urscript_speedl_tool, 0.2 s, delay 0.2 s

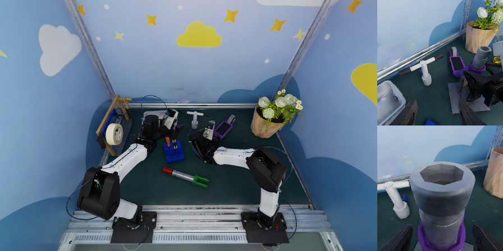R 130 701 553, 36 22 91, 93 1 -37, 74. L -49 619 543, 66 28 70, 73 1 -69, 54. Camera 870, 0 76 65, 100 0 0

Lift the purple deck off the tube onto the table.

speedl(in_tool([-0.002, 0.000, -0.001, -0.01, -0.02, -0.01]), a=5) # right
rq_move(59) # right
speedl(in_tool([0.000, 0.000, 0.000, 0.00, 0.00, 0.00]), a=5) # left
rq_move(105) # left
